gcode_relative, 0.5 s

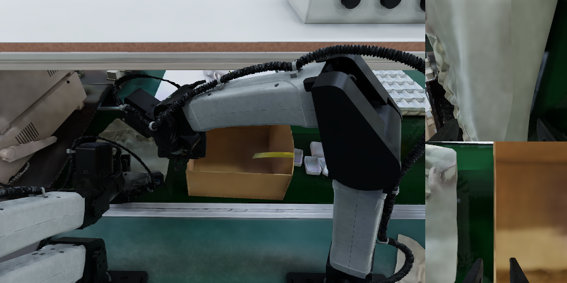R 285 70 129, 65 -5 -76, -3 -100 4, 26. L 268 243 44, 80 4 -60, -60 -2 -80, 73. Camera -158 1 559, 73 2 -68, 1 -100 -1

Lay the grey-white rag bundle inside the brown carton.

T1 G91 G1 X0.0 Y-0.5 Z0.1 A0.0 B0.0 C0.0 S26.4
T2 G91 G1 X0.7 Y-0.4 Z-0.1 A0.0 B0.4 C-0.1 S72.0
